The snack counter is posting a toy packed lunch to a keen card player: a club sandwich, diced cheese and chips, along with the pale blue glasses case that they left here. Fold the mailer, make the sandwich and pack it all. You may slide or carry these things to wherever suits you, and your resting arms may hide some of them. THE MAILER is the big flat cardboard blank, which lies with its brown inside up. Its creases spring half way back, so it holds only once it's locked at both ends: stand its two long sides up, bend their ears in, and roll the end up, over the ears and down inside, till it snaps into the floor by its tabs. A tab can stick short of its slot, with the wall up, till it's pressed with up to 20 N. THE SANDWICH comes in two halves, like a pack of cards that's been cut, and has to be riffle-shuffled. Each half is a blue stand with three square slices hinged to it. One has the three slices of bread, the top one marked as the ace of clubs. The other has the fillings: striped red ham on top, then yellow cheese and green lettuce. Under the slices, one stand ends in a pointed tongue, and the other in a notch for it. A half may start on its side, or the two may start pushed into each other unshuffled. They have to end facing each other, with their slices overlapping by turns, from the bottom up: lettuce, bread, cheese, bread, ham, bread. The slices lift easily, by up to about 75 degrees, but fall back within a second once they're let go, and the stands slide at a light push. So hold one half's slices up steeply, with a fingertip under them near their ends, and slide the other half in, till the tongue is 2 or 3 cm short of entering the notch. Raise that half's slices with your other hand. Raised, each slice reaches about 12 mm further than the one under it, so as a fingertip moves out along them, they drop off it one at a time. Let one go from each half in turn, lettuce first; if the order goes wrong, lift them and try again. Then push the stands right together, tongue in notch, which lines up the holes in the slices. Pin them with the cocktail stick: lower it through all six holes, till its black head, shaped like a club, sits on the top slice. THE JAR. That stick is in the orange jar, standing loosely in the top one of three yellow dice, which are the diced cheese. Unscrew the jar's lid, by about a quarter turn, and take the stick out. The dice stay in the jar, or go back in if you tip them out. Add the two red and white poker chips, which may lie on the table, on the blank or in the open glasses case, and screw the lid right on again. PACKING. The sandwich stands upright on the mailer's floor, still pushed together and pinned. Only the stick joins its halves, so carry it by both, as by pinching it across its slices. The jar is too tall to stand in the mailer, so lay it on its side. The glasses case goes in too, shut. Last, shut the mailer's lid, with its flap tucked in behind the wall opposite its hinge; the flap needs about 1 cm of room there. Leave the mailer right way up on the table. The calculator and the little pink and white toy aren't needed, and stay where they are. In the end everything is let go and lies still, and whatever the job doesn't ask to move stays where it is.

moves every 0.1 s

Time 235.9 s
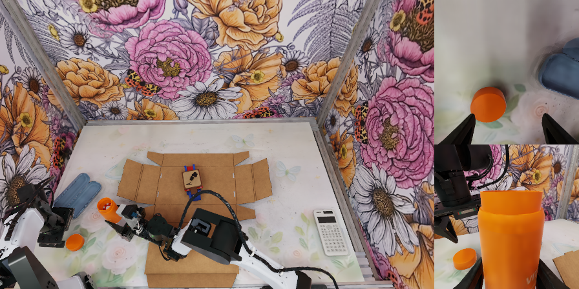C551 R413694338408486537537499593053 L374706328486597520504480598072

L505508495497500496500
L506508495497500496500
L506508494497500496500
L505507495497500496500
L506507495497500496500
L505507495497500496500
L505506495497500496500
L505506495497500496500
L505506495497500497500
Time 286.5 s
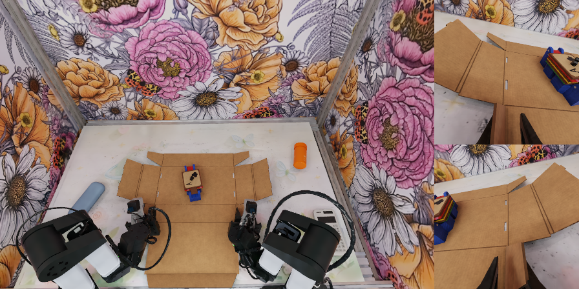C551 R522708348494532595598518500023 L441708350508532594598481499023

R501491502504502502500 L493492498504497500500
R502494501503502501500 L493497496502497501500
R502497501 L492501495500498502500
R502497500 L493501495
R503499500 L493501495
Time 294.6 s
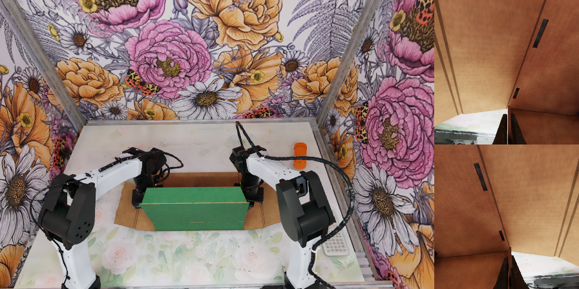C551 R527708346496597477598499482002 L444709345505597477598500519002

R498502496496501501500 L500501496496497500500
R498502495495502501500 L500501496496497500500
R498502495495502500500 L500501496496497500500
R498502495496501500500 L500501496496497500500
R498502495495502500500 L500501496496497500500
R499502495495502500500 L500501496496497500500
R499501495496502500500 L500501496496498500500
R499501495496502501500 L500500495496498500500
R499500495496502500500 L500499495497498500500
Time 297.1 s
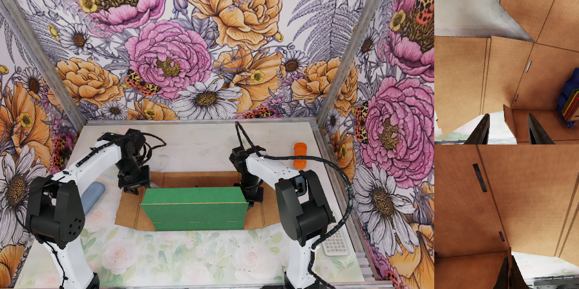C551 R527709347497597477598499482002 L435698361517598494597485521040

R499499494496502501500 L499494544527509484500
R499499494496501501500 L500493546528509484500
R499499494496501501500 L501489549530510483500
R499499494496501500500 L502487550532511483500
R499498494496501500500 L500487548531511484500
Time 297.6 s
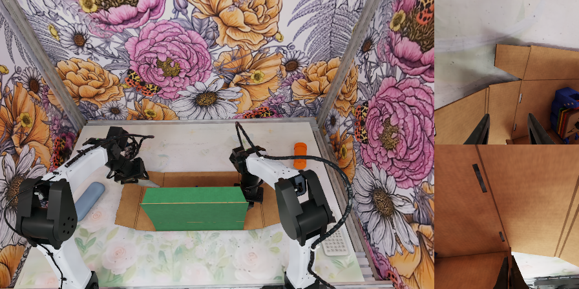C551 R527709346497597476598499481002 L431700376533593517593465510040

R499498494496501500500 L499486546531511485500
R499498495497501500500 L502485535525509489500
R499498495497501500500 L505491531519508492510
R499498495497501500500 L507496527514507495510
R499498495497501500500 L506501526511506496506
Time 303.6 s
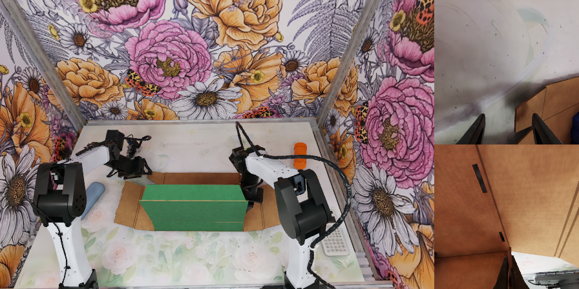C551 R526709345496596473598498480002 L429715390545587521589454495050

L522498502
L527497494496502502500
L530495486490503504500
L521495487490502504500
L515492493490502506495
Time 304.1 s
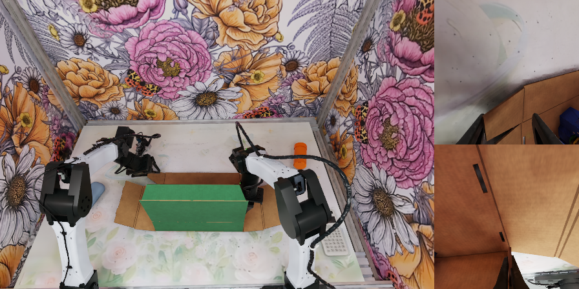C551 R526709345496596473598498480002 L438712389546587516589455493049

L513491496488503508495
L513497497490502507490
L513503494493502506490
L509510487493501504490
L506513491495500504490
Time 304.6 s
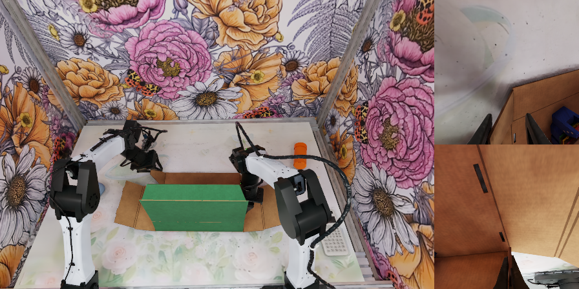C551 R526709345496596473598498480002 L442710391543590509590457493033

L506512495496499503490
L506510497498499503490
L505507498499500503493
L504505498499500503500
L503505498
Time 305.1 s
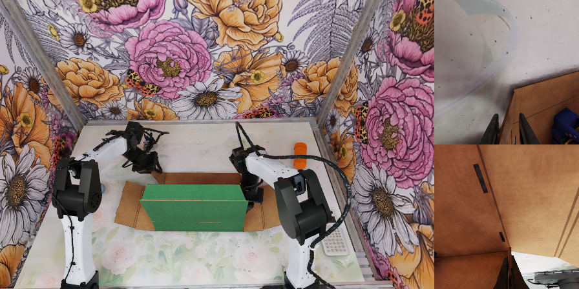C551 R526709345496596473598498480002 L443712390543590507590458494021

L503505498
L503504498
L502503499
L502503499
L502503499
L502503499
L502503499
L502502499
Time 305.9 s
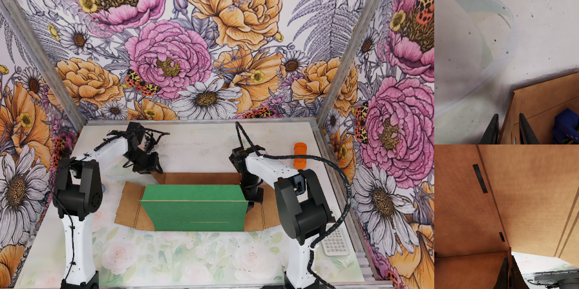C551 R527709345497596473598498480002 L443713390542591507591458494021

L502502499
L501502499
L502502499
L502502499
L502502499
L502502499
L502502499
L501501499
hold
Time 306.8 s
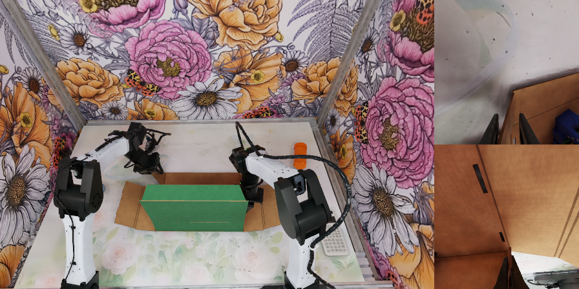C551 R527709345497596473598498480002 L443713390541591506591460494021

hold
hold
L499500500500500500495
L499500500500500500495
L500500500500500500491
L500500500500500500492
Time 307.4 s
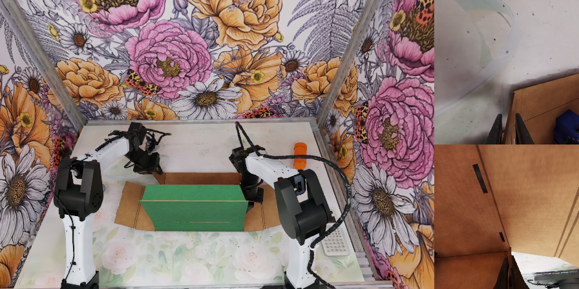C551 R527709345497596473598498480002 L443713390540591506592460494011

L500500500500500500494
L500500500500500500495
L499501500500500500495
L496502500
L496502500
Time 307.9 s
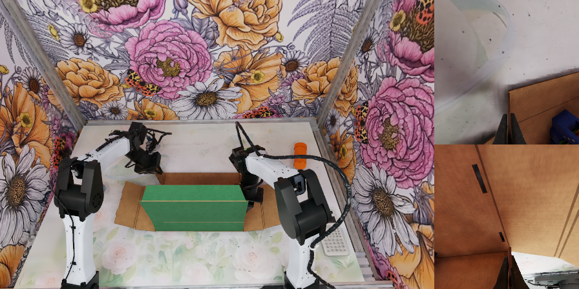C551 R526709345496596474598498480002 L444713390542591507591459495002

L496502499
L497502499501501501505
L497502499
L497502499
L497502499
L497502499
L497502499
L497502499
L498502499
L498502499
L498502499
L499502499
L499502499
L499502499
L499502499
L499502499
L499502499
L499502499
L499494504508500503500
L499486510516499505500
L499483510521498508500
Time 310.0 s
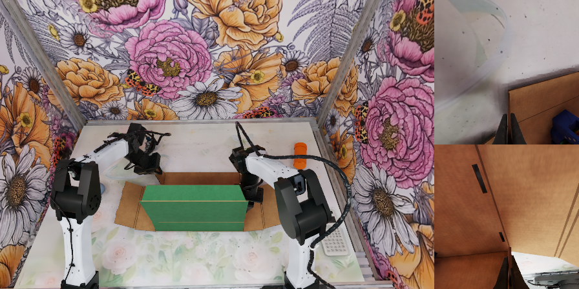C551 R526709345496596474598498480002 L444712389542590510591458494002

L498481511524496510500
L499480512525495510500
L499479512525495508500
L499481510523495506500
L499483508522496505500
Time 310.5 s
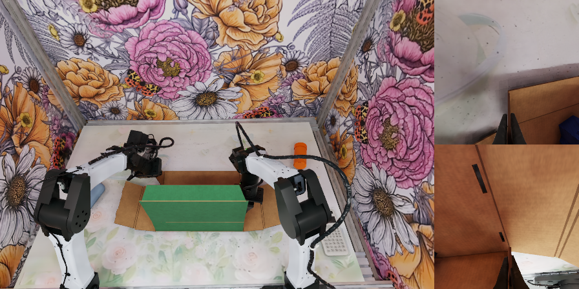C551 R526709345496596474598498480002 L445709387533588533594469487002

L499486506519496504500
L498489505515497503500
L498492504512497503500
L498493503510497503500
L498496502506497503500
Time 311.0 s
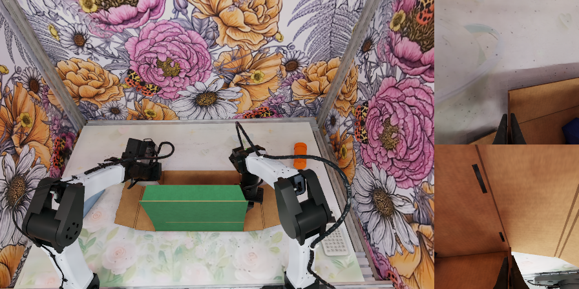C551 R526709345496596474598498480002 L445707385531584545595473484002

L498498500503498502500
L498500499500498502500
L498500499
hold
hold
L498500499
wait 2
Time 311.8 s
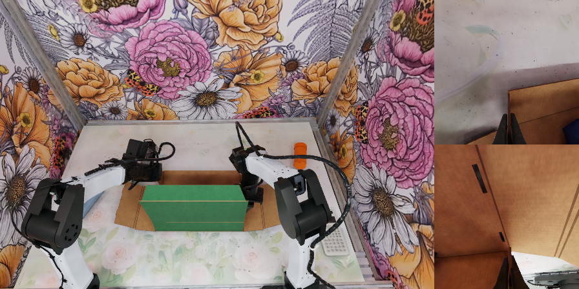C551 R526709345496596474598498480002 L445707385530584546595475485002

hold
L498500500
L498500500
L498500500
hold
L498500500
hold
L498500499500500500535
L499500499500500500535
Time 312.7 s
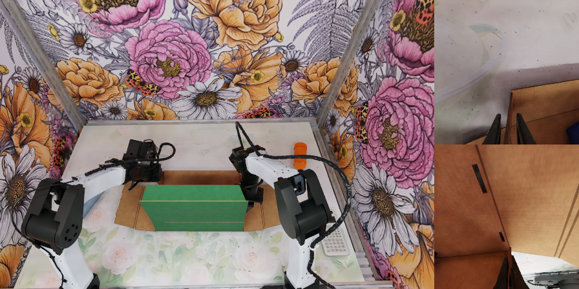C551 R526709345496596474598498480002 L444708385526585546597478486026

L503498500500501498521
L508494503501502496500
L509492504502503495500
L510491505502503494500
L506472490501504492500
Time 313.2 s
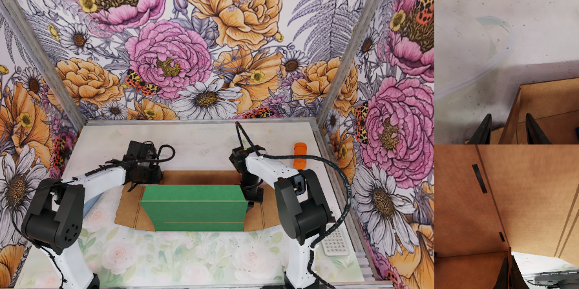C551 R526709345496596474598498480002 L442709383523587545597481488036

L502452476500506491500
L502448476501513487505
L505452485502520483505
L508470491501526482507
L511480492500530482505
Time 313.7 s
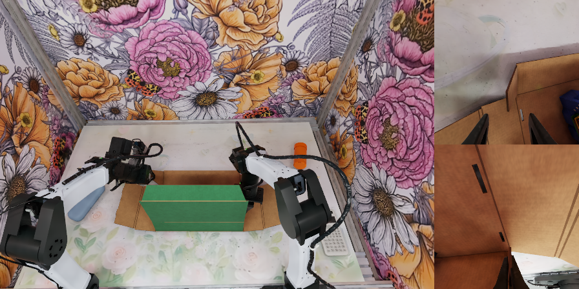C551 R526709345496596474598498480002 L437699376533586539594474477044

L515476496502532481507
L515474499504533480505
L515475498506532480506
L515476496508531480500
L518477493511531481505
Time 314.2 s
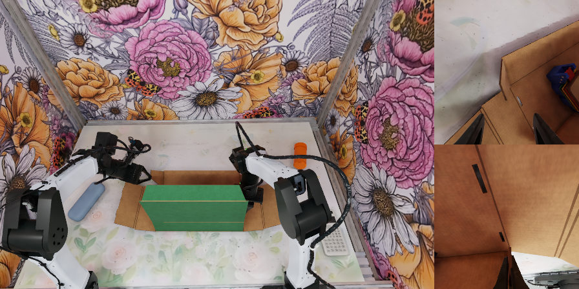C551 R526709345496596474598498480002 L435696375553580526579464450053

L519476494515530481500
L521476492518528481500
L522477491521527481500
L524481485522526481500
L524482480523525480500
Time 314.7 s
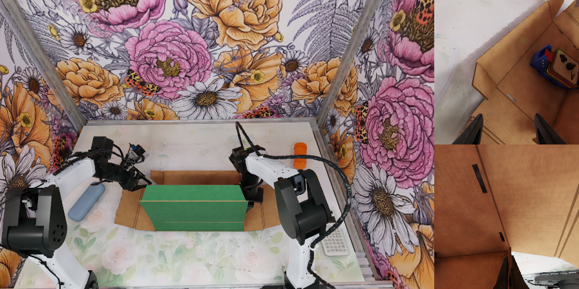C551 R526709345496596474598498480002 L438696369567571519557466425055

L524477479525524480500
L523471481528523479500
L523468482528522479500
L523470480527522478500
L522472479526522478500
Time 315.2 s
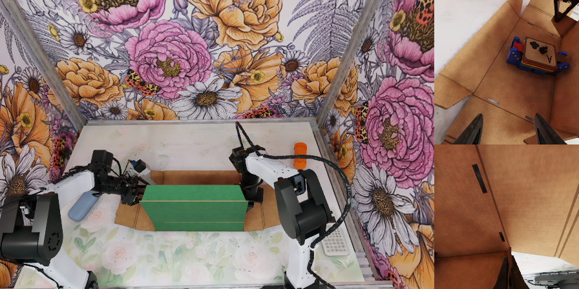C551 R526709345496596474598498480002 L443697359579560514533478408055

L522473478526522478500
L521473478526521479500
L520472480524520480500
L517472485521516481500
L516472487518515482500
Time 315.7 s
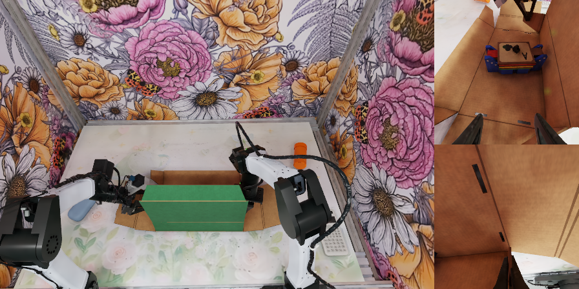C551 R526709345496596474598498480002 L446698352586550509512497401055

L515474487516513482500
L515475487514512483500
L515477487512511483500
L514476489509509484500
L512478495508507486500
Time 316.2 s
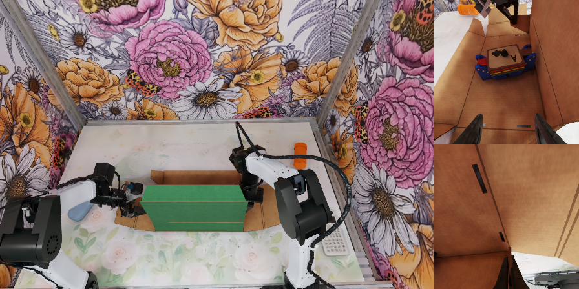C551 R526709345496596474598498480002 L448697349588546506501510401055

L510480499507505489500
L509482501506504490500
L509481501504503490500
L509481500503503489500
L509482500502502489500
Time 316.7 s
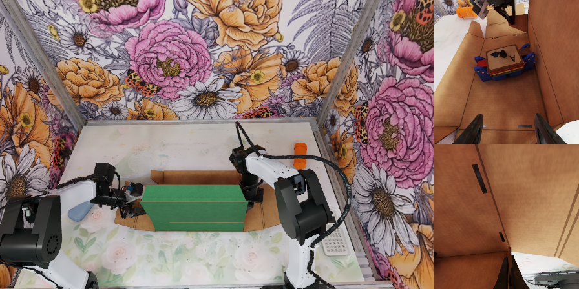C551 R526709345496596474598498480002 L448697348588546506499513401055

L509482500502502489500
L509482500502502489500
L509481499502502489500
L509481499501502489500
L509481499501502489500
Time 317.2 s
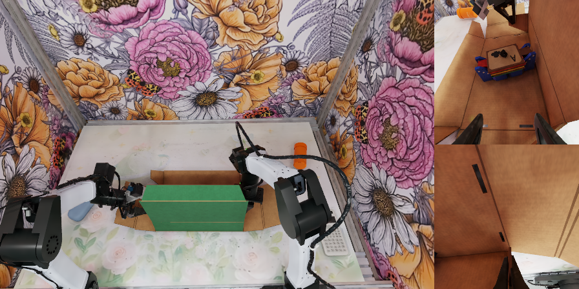C551 R526709345496596474598498480002 L448698349588546506499515401055

L509481499501502490500
L509481499501502489500
L509481499501502489500
L509481499501502489500
L509481499501502489500
L500500500500500500500
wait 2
L501497499
L502496499500500497500
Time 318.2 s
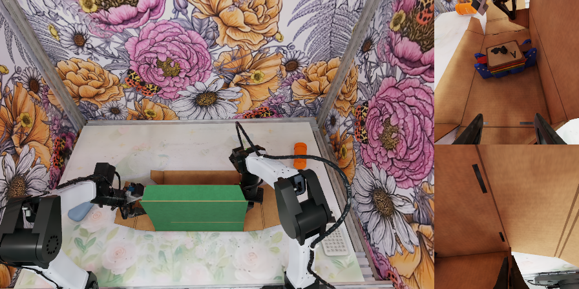C551 R526709345496596474598498480002 L447699349587549506499515401055

L505491499500501494500
L509481499501502489500
L511476499501503486500
L511476499501503487500
L509478500501502488500
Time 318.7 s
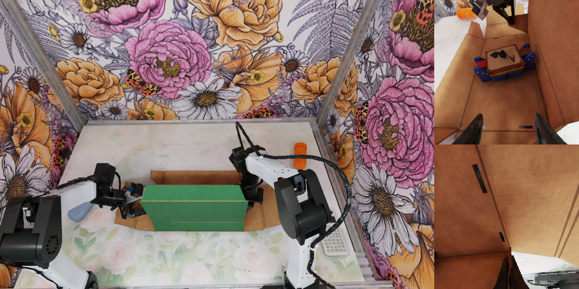C551 R526709345496596473598498480002 L448698348589546506499515401055

L507481501501502490500
L507482501501502491500
L506483501501501491500
L506483502502501492500
L506483502502501492500
L506483501501502492500
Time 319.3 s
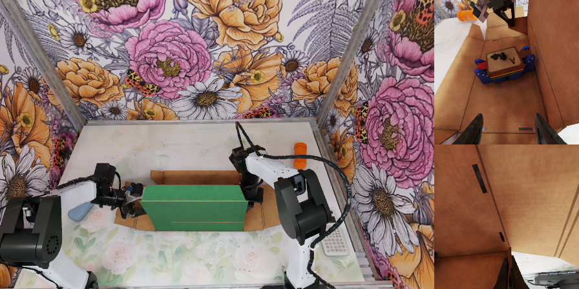C551 R526709345496596473598498480002 L448697348589545505499514401055

L506483501501502492500
L506483501501502492500
L506483502502502492500
L506483502502502492500
L506483502502502492500
L506483502502502492500
L507488502503502492500
L507493502503502492500
L506500501502502494500
L505505499501501495500
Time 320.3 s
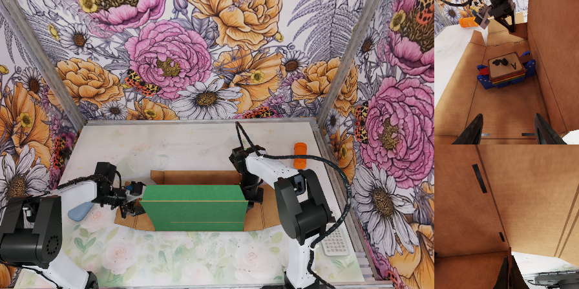C551 R526709345496596473598498480002 L450695349591541506498517402055

L504509497499501496500
L504511495498501496500
L504512495497501496500
L504512495497501496500
L503510496496501496500
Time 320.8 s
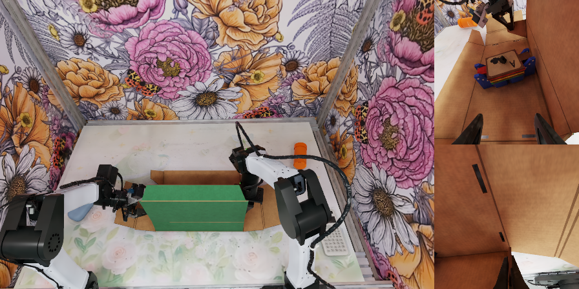C551 R526709345496596473598498480002 L450698348591541505497519402055

L503507496496501496500
L502504496497500496500
L502503497497500497500
L502503496497500497500
L502503496497500497500
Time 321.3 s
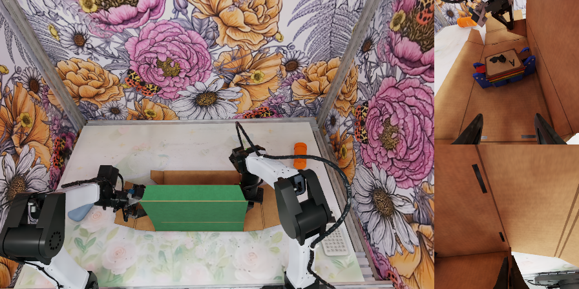C551 R526709345496596473598498480002 L451699348591540505497518402055

L502503496497500497500
L502503496497500497500
L502503496497500497500
L502503496497500497500
L502503496497501497500
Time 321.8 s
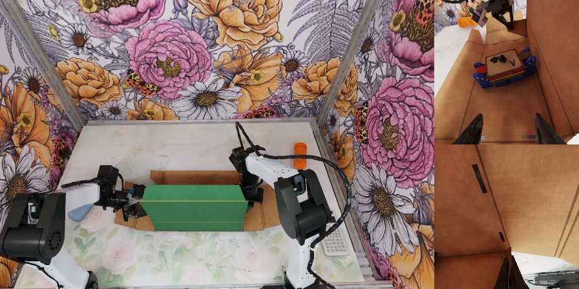C551 R526709345496596473598498480002 L451699349591540505497518402055

L502503496497501497500
L502503496497501497500
L502503496497500497500
R500500500500500500540 L502503496497500497500
R500500500500500500540 L502503496497500497500
R500501503502500500532 L502503496497501497500
R500502507503500500509 L501503496497501498500
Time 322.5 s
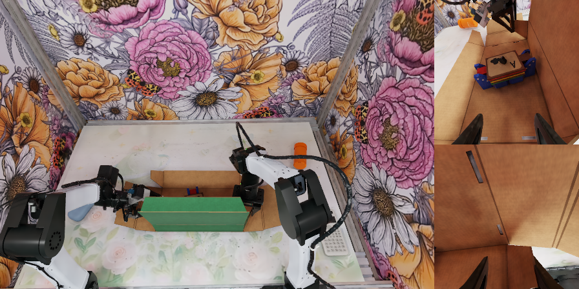C551 R527708343496596471598498480047 L451699348592540505497518402055

R500503507503500500505 L501504496497500498500
R499503507503500500500 L501504496497500498500
R499503507503499500500 L501504497497500498500
R499503507503499500500 L501504496497500498500
R509482511503499500500 L501504497497500498500
R519461515503499500500 L501504496497500498500
